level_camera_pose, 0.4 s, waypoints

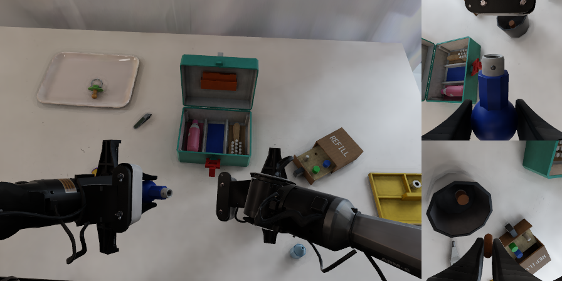R 127 578 213, 24 89 38, 8 -41 91, 7. L -103 483 180, 60 71 36, -1 45 -89, 37. Camera 693, 0 87 50, 100 -1 0
R532644303524589538508459591007 L474621295560571536499545411037

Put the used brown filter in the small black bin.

R532653303525589537508460591000 L474621295560571536499545411000
